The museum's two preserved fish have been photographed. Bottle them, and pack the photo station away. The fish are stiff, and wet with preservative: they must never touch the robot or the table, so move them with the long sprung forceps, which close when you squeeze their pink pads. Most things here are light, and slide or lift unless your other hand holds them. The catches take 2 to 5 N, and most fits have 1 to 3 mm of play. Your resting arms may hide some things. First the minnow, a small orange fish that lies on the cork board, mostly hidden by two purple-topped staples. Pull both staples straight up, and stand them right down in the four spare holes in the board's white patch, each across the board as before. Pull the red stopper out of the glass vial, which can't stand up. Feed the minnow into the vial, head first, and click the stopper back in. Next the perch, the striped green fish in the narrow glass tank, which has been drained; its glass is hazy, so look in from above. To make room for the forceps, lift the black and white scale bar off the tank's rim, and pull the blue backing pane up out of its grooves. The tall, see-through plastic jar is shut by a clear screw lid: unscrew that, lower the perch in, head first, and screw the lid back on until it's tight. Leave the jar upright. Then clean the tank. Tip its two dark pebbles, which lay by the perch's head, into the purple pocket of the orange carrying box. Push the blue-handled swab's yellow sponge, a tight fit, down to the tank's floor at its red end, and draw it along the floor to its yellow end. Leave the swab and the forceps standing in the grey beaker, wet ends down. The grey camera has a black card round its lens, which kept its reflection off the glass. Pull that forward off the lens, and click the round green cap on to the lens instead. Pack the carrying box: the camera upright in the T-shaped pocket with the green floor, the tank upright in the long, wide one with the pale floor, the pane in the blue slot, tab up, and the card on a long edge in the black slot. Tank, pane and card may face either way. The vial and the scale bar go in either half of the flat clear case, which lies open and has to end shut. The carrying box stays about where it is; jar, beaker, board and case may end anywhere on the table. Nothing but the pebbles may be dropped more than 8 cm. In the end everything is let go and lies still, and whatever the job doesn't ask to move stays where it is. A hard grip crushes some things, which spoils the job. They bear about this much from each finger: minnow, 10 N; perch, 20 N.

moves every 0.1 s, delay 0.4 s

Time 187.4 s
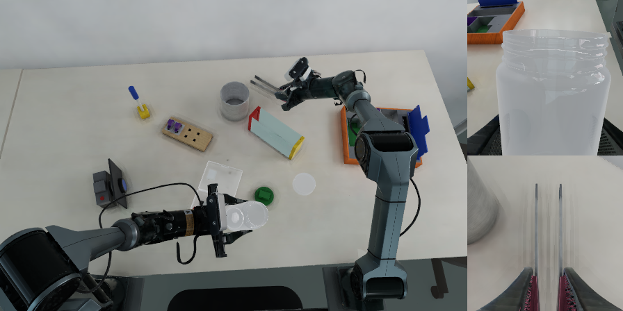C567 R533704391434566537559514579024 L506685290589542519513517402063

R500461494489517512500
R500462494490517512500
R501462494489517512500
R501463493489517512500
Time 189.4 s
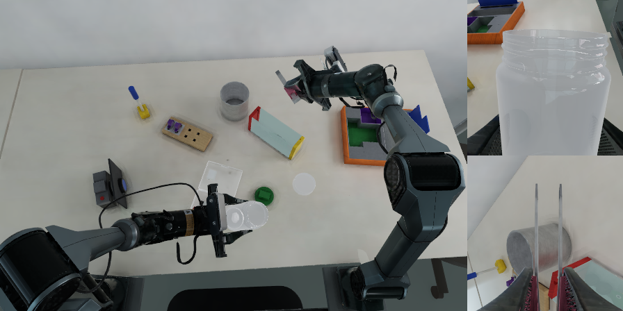C567 R536676374437566542557575467024 L506685290589542519513517402063

R501473489490517512500
R500474488490517512500
R500474488490517513500
R500474487490517513500
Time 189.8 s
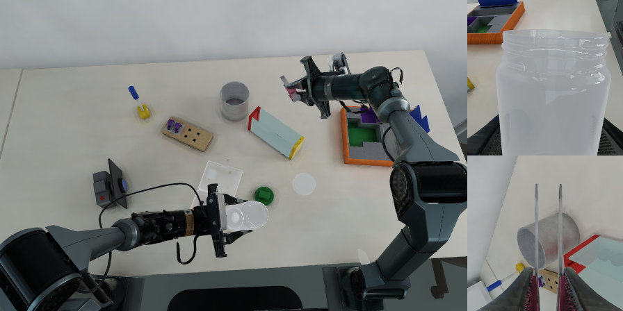C567 R536672370438566543540573445024 L506685290589542519513517402063

R501475488491517513500
R501475488491517513500
R501476488491517513500
R500476488490518513500
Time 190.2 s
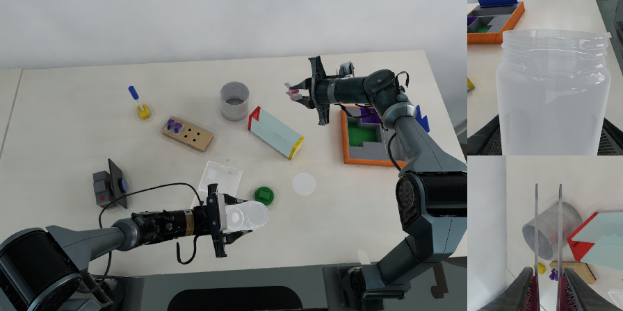C567 R537669365439566543521566428024 L506685290589542519513517402063

R500476488490518513500
R500477487490518513500
R500479487491518513500
R500480487491518513500
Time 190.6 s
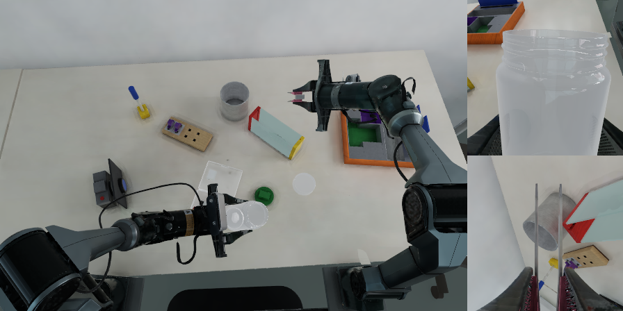C567 R538667360439567543500554416024 L506685290589542519513517402063

R501481488491518512500
R500481489491518513500
R500482489491518513500
R500484488490518513500
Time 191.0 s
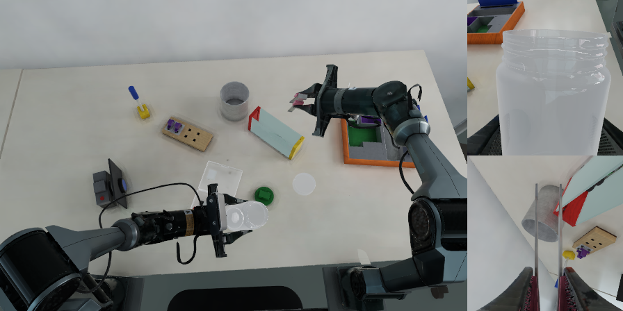C567 R538664355440567543478538410024 L506685290589542519513517402063

R500485488490518513500
R500488489491518513500
R500491490492517512500
R500496494496512508500
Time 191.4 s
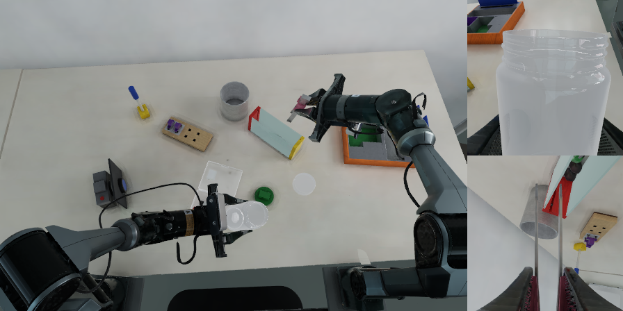C567 R538663350440567544458520412024 L506685290589542519513517402063

R499498499500508506500
R498498502503505504500
R499494503504503503500
R499493504504502502500
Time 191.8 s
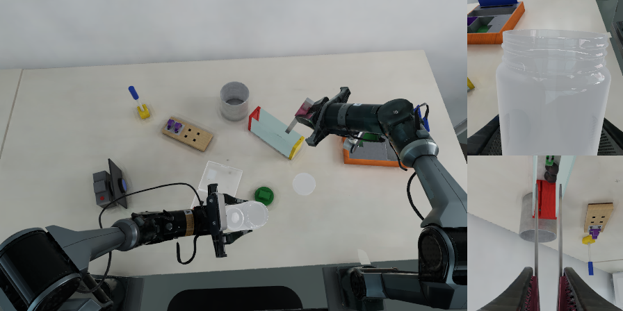C567 R539664346441568544441501419024 L506685290589542519513517402063

R499495504504502501500
R499497504504502501500
R499499504504502501500
R499499504504502502500
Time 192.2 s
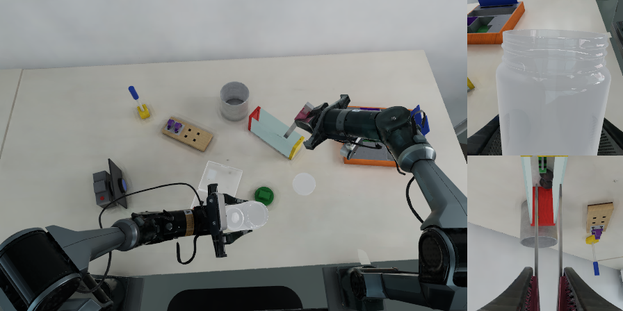C567 R539667345441567545438498422024 L506685290589542519513517402063

R499496504504501502500
R499493504503501501500
R499491504503502501500
R499491505503502501500
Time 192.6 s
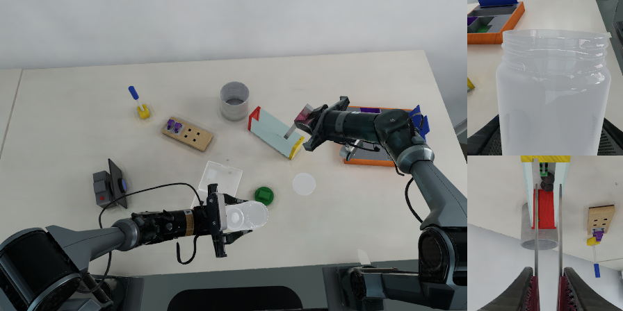C567 R539669344441567545438498422024 L506685290589542519513517402063

R499490505504502501500
R499490504503502501500
R500491504503502501500
R499492503502501501500
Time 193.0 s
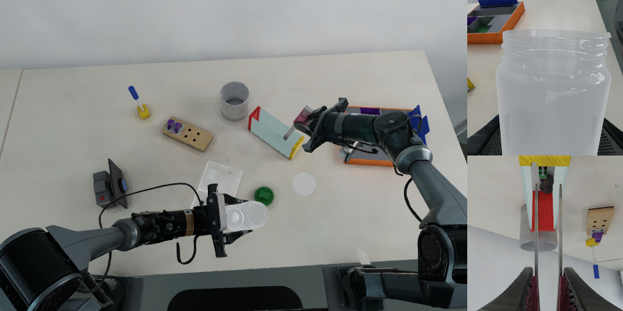C567 R539670344441567545438498422024 L506685290589542519513517402063

R499493502
R499494501
R499495501
R499497500
hold
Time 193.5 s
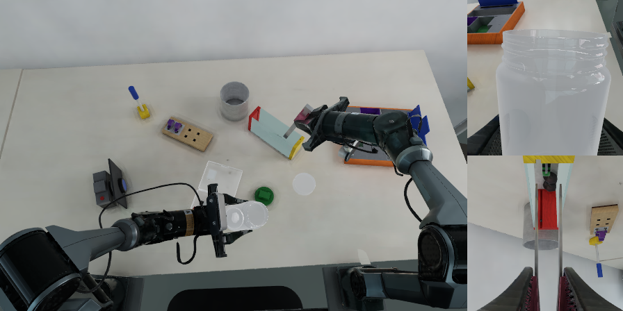C567 R539669345441566547437499422024 L506685290589542519513517402063

hold
hold
hold
R501508499500500498500
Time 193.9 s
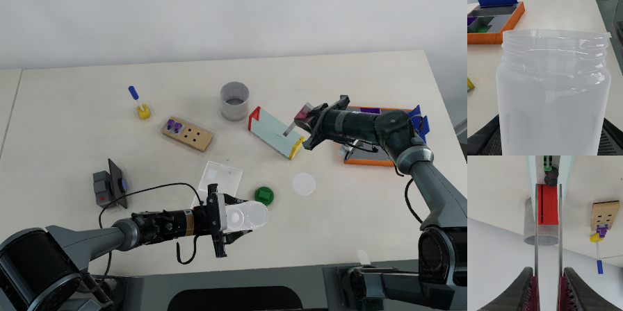C567 R539668346441565548437500423024 L506685290589542519513517402063

R501514499500501497500
R502520499
R501524498
R501526498
R500529498
R500529498
R500529498
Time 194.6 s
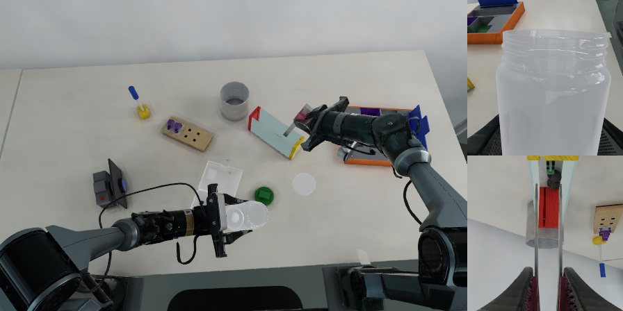C567 R539670346443566549436502423024 L506685290589542519513517402063

R500527498
R500525497
R500522497
R500517497
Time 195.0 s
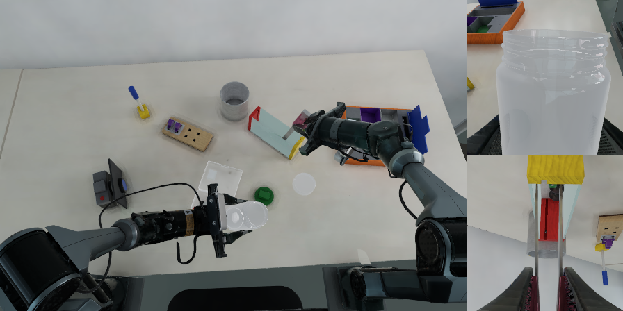C567 R539676346443565550435502424024 L506685290589542519513517402063

R500516497
R500516497
R500516497497499499500
R501517496497499499500
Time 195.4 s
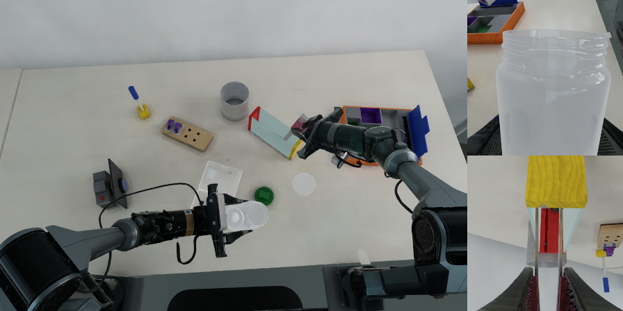C567 R539681346443565550435502424024 L506685290589542519513517402063

R501517496
R500515496
R500513496
R500511496
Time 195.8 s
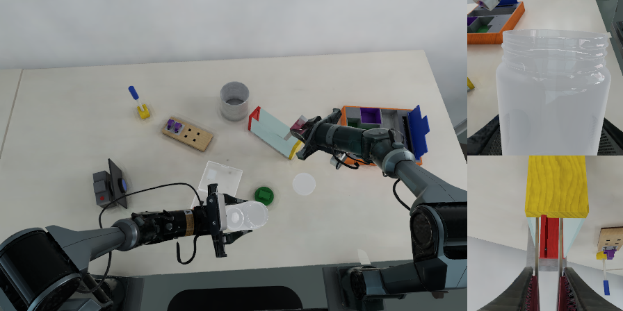C567 R539684346443566550435502424024 L506685290589542519513517402063

R500510496
R501510496
R501510496498499500494
R500508496498499500494
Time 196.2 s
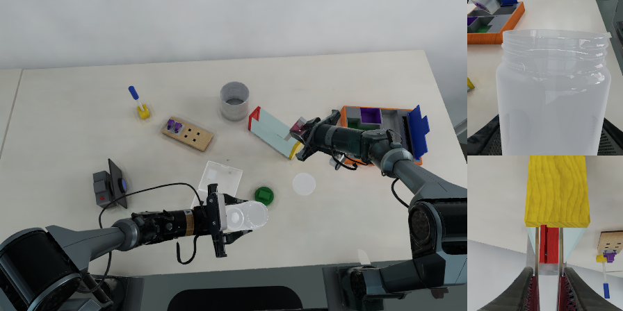C567 R539685346443566550435502424024 L506685290589542519513517402063

R500504497499500500492
R500501499499500500494
R500500499500500500495
R500500499500500500495
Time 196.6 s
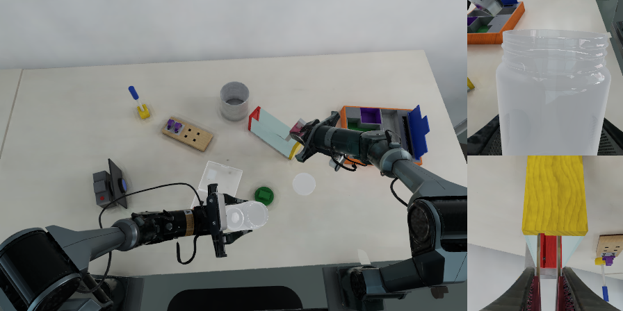C567 R539687346443567549436502423021 L506685290589542519513517402063

R500500499500500500505
hold
hold
hold
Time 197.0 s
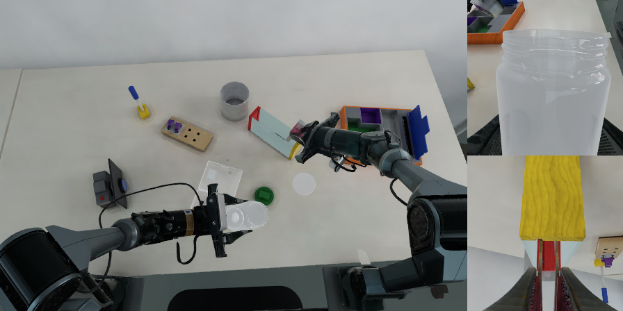C567 R539688346443567548436501423020 L506685290589542519513517402063

hold
R500495499
R500489499
R500481499
R500473500
R499465502
R499459503
R499457503
R499457503
R498460501502497498500
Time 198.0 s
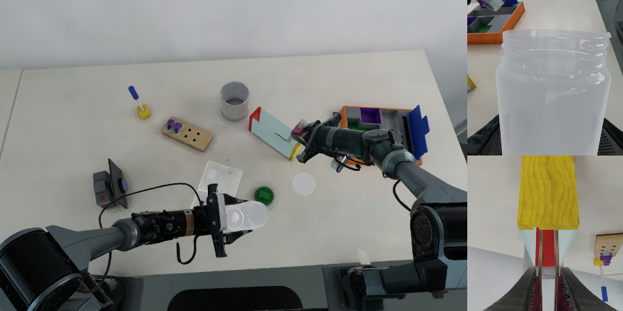C567 R539684344444568547435500424020 L506685290589542519513517402063

R498463499504496496500
R497471494507491492500
R495478491510487488500
R493484490512484485500
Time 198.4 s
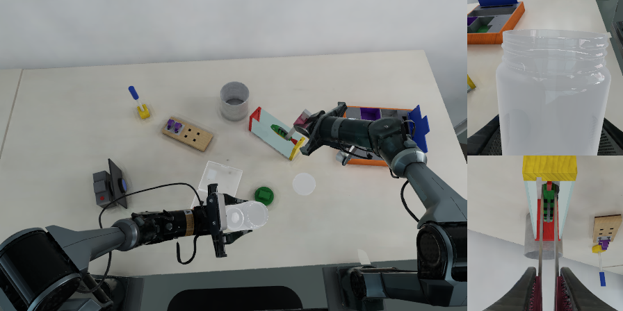C567 R539673345444568547436501423020 L506685290589542519513517402063

R494485490513483484500
R495486491514483483500
R495486491514483483500
R495486492514483483500
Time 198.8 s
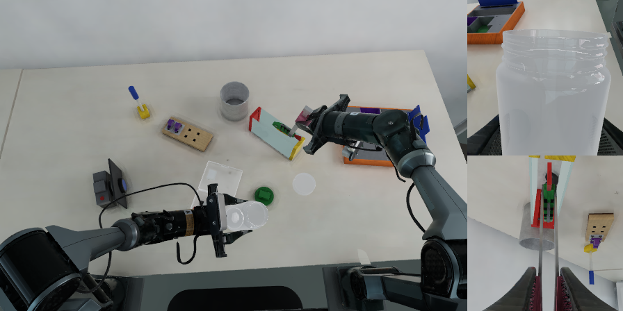C567 R539666342445570546443510418020 L506685290589542519513517402063

R496486492513483484500
R496487493513483484500
R497486493514483484500
R496486493514483484500
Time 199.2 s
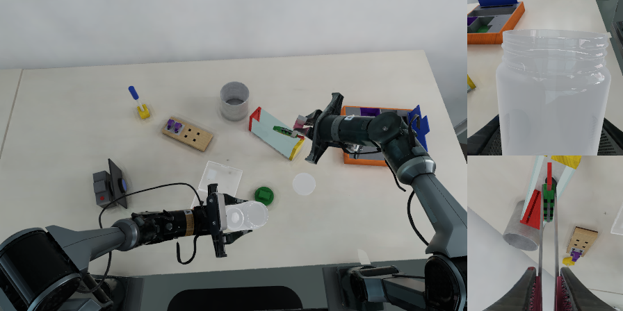C567 R537665338449574545463528412020 L506685290589542519513517402063

R497486493514483484500
R497486494514483484500
R497486494514483484500
R497487494514483484500
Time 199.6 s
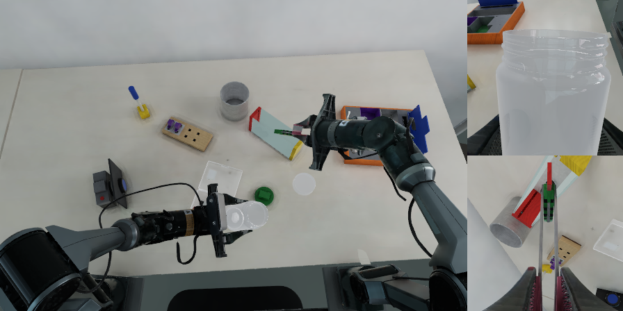C567 R536663334453576544485543411020 L506685290589542519513517402063

R497486494514483484500
R498486494514483484500
R498486494514482484500
R498487494513482484500
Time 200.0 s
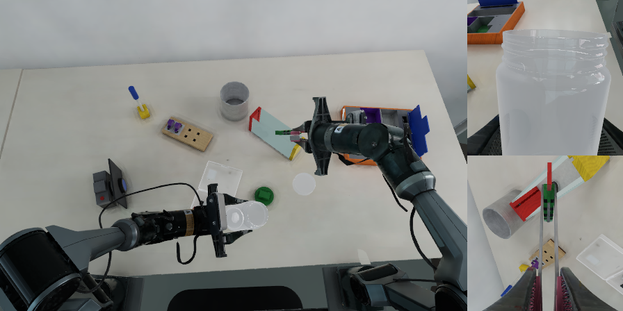C567 R535662331457578545510554416020 L506685290589542519513517402063

R498487494513482484500
R498486494513483484500 L504501513498498500490
R498485494514483484500 L508502525496496500490
R498485495513484486500 L510505536494495501490
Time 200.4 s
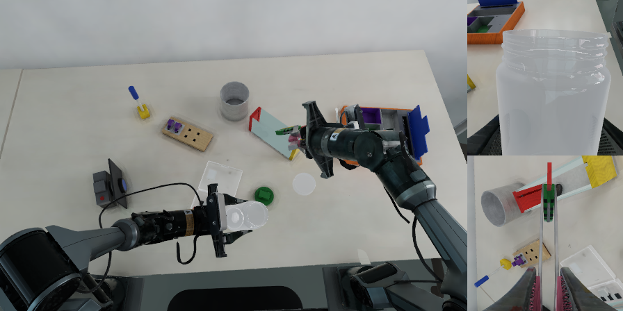C567 R534660328461579547534560427020 L506685290589542519513517402063

R499486497512486488500 L509508540493495502490
R499488497511487489500 L507511541493496503490
R499488497510488489500 L506513541494496503490
R499488496510488489500 L505514541495496503490
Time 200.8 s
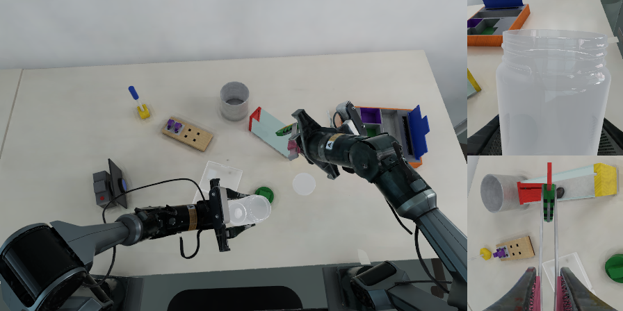C567 R533658325465579549556560443020 L508685294589541521515516402063

R499488496510488489500 L504514542496496503490
R498487497511487489500 L504513543496496503490
R498488497510488490500 L504512542496496503490
R499489497510489491500 L504512538497496503490
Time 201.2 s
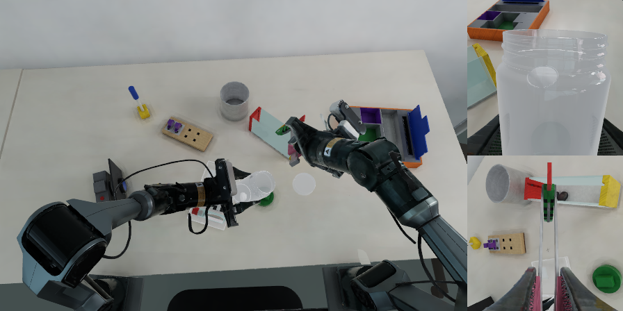C567 R533656323467579552570557457020 L511686308588542522520510403063

R499490498508491493500 L502510528497497503490
R499491499507492494500 L503508523498497503490
R498491500507493494500 L503506520498497502490
R498491500507494495500 L503504518498497502490
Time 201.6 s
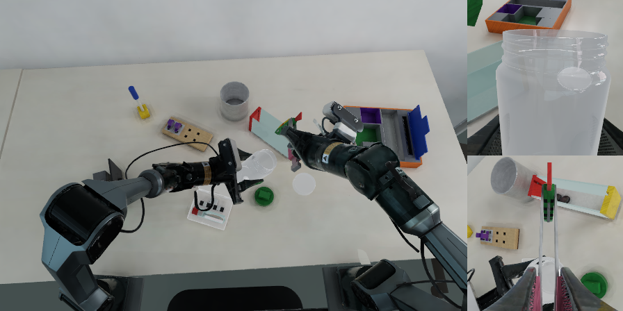C567 R532655321468578554580552471020 L513689323587544525524506403063

R498492500506495496500 L502504516498497502490
R499492500506495497500 L501504514499498502490
R499492501505496497500 L500505512499498502490
R499491501505496497500 L499505511499498502490
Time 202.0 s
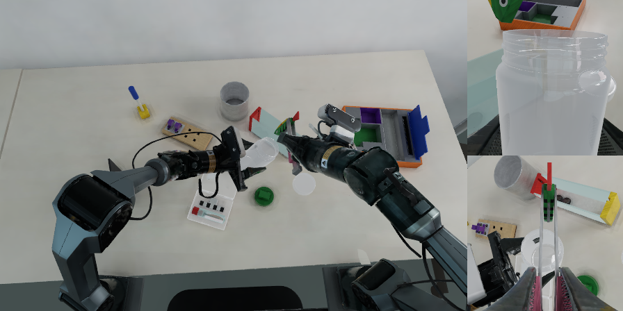C567 R532654320469578555585548480019 L515690330586544526527505404063

R498491502505496498500 L500504511499498502490
R498491501505496498500 L500504511499498502490
R498491502505497498500 L499504509499498502490
R499491502505497499500 L498505506
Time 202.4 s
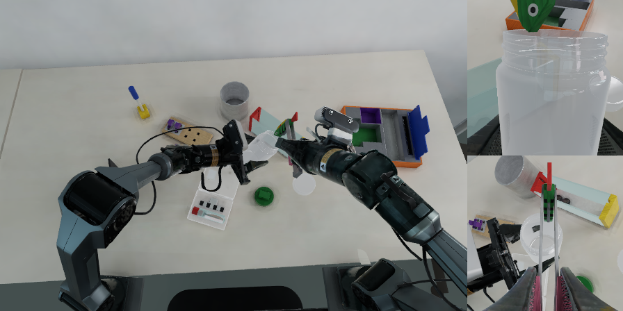C567 R531654319470578555588546484019 L516690334585544527528504404063

R500491502504498500500 L497505504
R500491503504499500500 L497504503
R499491503504499500500 L497504503
R499492503503499501500 L497504503
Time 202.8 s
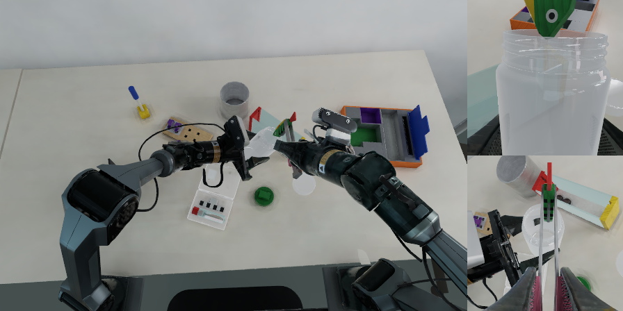C567 R531654319470578555589544487019 L517690337585544528529503404063

R499493503503500501500 L497503502
R498493503 L498503501
R498495502
R499497502
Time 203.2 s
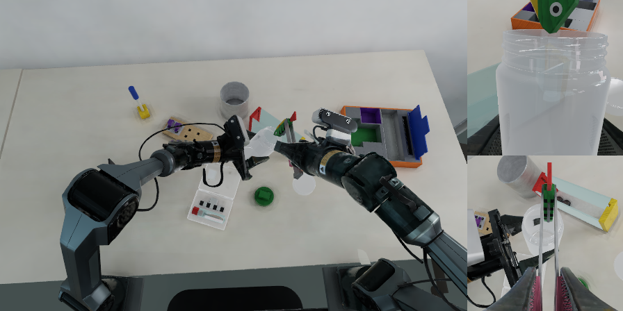C567 R531654319470577556590543489019 L516691337585545528530503405063

hold
hold
hold
hold
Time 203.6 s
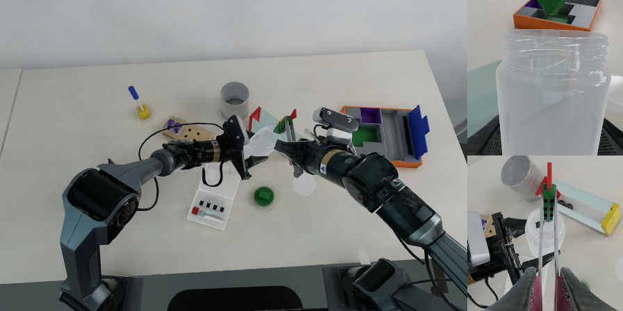C567 R531653319469576558589544490019 L516691337584546528530503405063

R496505499
R493510499499501499500
R490515499
R491521498498501497500
R491525498498501497500
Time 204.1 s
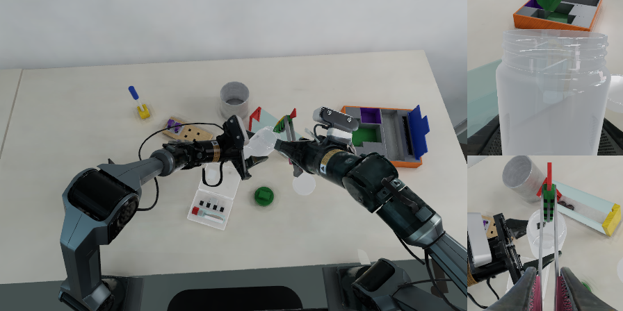C567 R531652320469575558589544490019 L516691337584546528530503405063

R492526498498500497500
R493525498498500498500
R494523498498500498500
R495520498497500498500
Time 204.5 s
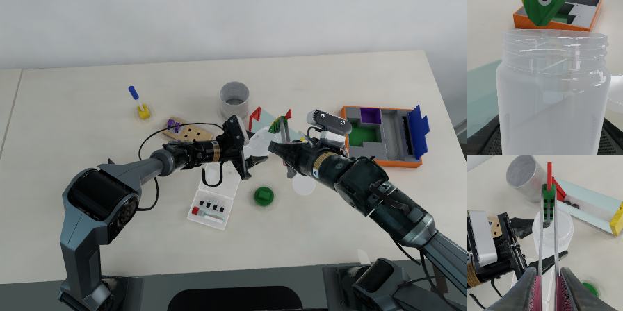C567 R528654319469574559589545490019 L516691337584546528530503405063

R496518498498500498500
R497518498498500498500
R497518497498500498500
R499515498498500498500
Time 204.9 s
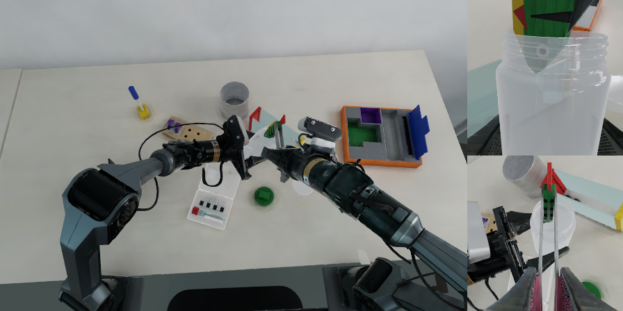C567 R525659319470575559589544489019 L516691337584546528530503405063

R499515498498500497500
R498516498498500497500
R499515497498500497500
R500513498497500498500
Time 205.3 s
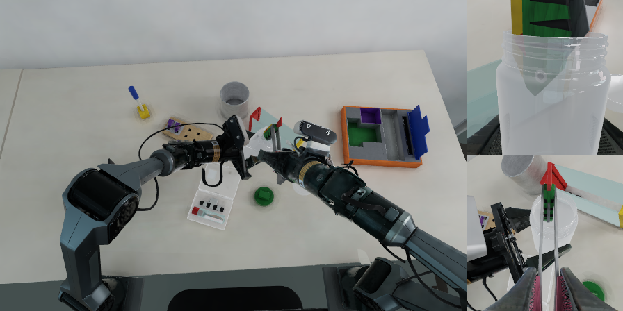C567 R524662319470574559589545489019 L516691337584546528530503405063

R501511498497500498500
R502510498498499498500
R502510498498499497500
R502510498498499497500
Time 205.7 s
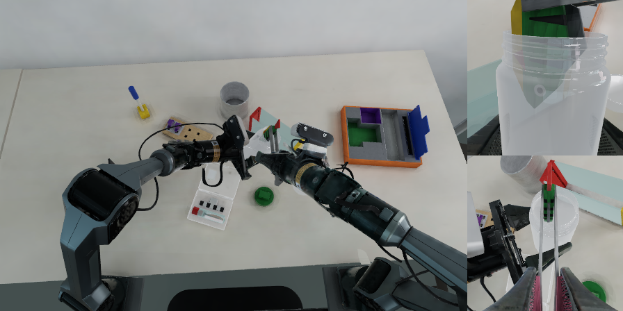C567 R523663318470574560589545489019 L516691337584546528530503405063

R501508498498500498500
R501506498
R501503499
R501502500
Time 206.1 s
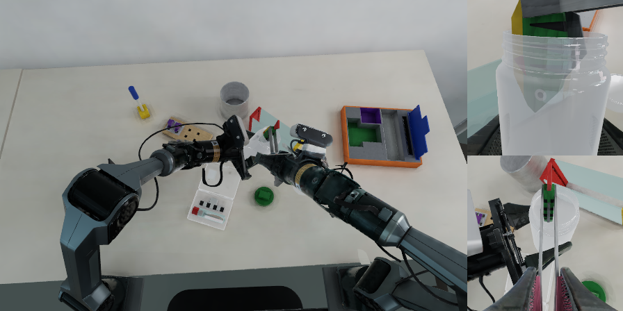C567 R523664318470575559589544490019 L516692337584546528530503405063

hold
hold
hold
hold
